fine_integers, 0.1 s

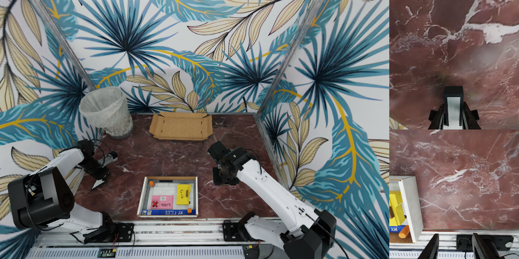R 180 -197 152, 8 0 -100, 0 -100 0, 41. L 246 408 40, -1 0 -100, -52 -86 0, 20. Camera -38 -64 798, 62 -1 -78, -1 -100 1
18011,-19665,15179,-31366,1,-1273,4129,24626,40808,4022,30255,-8411,-197,1952

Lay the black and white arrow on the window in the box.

18020,-19675,15182,-31368,1,-1276,4048,24504,40696,8397,30300,-8424,-89,0
